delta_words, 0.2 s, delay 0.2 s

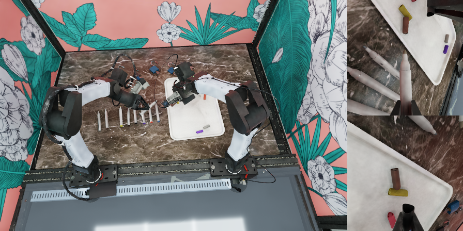R 9 820 538, -30 90 31, -55 -43 71, 10. L -143 813 473, 74 67 -6, 57 -68 -47, 11. Camera 888, -2 88 47, 100 2 0

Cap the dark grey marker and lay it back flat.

R left 47 up 22 away 3 tipaway 11 ccw 3 tipleft 8 close 10 L right 7 up 17 near 1 tipaway 1 cw 2 tipright 3 close 11
